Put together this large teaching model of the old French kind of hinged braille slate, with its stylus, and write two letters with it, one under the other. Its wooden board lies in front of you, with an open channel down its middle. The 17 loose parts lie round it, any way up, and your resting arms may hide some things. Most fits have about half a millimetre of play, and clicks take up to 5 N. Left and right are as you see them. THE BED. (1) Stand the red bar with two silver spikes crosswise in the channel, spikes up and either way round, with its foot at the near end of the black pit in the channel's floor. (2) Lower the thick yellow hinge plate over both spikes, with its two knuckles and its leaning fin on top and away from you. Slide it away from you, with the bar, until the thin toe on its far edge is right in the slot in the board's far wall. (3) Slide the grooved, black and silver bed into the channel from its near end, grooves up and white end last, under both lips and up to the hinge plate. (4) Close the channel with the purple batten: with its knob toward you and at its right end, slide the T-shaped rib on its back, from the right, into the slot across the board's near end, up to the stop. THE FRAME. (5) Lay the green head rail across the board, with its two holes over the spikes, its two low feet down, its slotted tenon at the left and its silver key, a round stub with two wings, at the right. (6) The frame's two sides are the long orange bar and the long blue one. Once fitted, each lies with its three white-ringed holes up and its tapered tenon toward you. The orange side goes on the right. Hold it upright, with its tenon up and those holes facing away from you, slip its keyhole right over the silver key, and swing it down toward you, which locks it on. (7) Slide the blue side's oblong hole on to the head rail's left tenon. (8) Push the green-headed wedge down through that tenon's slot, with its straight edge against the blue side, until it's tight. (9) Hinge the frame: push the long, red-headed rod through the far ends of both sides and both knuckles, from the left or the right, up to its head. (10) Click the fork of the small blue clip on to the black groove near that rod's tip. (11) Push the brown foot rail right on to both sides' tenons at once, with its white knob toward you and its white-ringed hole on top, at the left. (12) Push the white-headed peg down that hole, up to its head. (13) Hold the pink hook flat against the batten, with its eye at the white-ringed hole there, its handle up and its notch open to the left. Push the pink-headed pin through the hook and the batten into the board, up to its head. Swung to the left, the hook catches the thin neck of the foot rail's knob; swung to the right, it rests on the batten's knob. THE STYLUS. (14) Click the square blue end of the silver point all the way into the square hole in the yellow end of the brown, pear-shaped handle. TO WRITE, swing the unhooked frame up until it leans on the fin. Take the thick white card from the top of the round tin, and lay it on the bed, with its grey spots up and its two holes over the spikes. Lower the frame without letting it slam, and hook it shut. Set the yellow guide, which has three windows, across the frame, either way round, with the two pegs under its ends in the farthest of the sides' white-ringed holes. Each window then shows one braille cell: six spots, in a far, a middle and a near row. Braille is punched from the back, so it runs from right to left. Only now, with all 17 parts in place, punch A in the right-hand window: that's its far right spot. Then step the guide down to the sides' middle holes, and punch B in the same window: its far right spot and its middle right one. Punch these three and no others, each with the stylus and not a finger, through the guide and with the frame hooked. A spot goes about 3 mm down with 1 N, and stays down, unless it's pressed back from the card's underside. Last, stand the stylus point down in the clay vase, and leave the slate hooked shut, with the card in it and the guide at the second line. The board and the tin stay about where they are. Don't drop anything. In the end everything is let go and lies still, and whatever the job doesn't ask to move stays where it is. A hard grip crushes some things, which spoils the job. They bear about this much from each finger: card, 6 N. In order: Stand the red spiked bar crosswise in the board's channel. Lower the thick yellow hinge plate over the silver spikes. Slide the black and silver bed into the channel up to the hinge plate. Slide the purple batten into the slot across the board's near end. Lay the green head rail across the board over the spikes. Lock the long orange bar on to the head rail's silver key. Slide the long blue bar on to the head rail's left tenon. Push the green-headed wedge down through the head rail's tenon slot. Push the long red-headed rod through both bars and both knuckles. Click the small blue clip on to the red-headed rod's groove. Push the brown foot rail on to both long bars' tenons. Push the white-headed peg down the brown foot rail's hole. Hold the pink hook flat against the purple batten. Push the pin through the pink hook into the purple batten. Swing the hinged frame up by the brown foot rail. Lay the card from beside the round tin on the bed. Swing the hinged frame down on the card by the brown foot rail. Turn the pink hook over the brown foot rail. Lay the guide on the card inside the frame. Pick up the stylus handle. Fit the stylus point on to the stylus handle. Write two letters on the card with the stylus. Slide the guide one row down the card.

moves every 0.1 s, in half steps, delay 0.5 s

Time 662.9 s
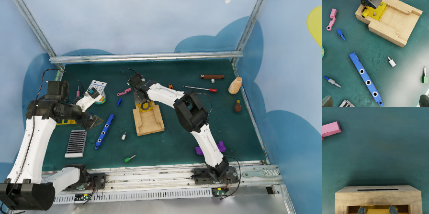C558 R474726405489586549598500522024 L431679350543581540568500427091

R496474541515506508490
R495468547519506510490
R494474537515504508490
R493480527513502507490
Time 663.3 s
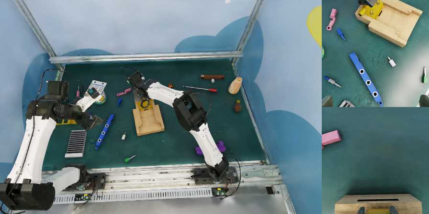C558 R473726408489585551598500522024 L431679350543581540568500427091

R492484521511502505490
R494488517509502505490
R495490513506500503490
R497494506504500502490
